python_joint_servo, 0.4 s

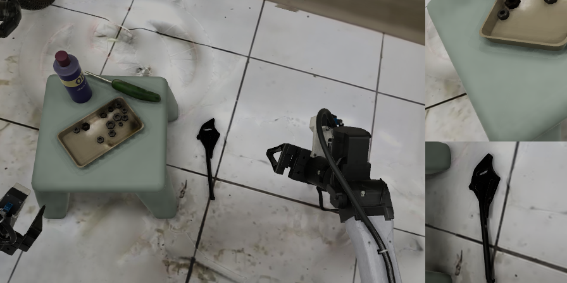R joints 1 74 72 -52 -21 20, 329 -241 239, 55 38 -74, -5 -87 -48, 92. L joints 17 38 52 -48 28 43, 234 303 272, 84 -22 -50, -44 -82 -37, 92. Camera 29 -3 1071, 38 -8 -92, -3 -100 8
right.servo_j([0.024, 1.290, 1.256, -0.901, -0.366, 0.357])
right.gripper.move(0.092)
left.servo_j([0.302, 0.672, 0.912, -0.846, 0.482, 0.756])
left.gripper.move(0.092)

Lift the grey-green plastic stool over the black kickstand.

right.servo_j([0.120, 1.282, 1.069, -0.572, -0.488, 0.661])
left.servo_j([0.367, 0.471, 0.642, -0.624, 0.766, 0.979])
